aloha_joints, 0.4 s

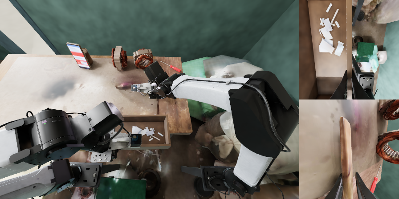R joints 41 120 79 -15 10 -57, 403 4 26, 52 23 -82, 85 1 53, 30. L joints -54 65 49 -63 11 31, 97 122 112, -3 -27 -96, -100 -5 4, 8. Camera 53 9 563, 46 1 -89, 2 -100 0
[-0.950, 1.129, 0.858, -1.093, 0.184, 0.545, 0.09, 0.719, 2.102, 1.382, -0.270, 0.172, -0.988, 0.31]

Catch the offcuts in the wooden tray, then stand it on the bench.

[-0.610, 1.149, 0.930, -1.187, 0.253, 0.933, 0.00, 0.712, 2.071, 1.359, -0.302, 0.143, -0.970, 0.32]
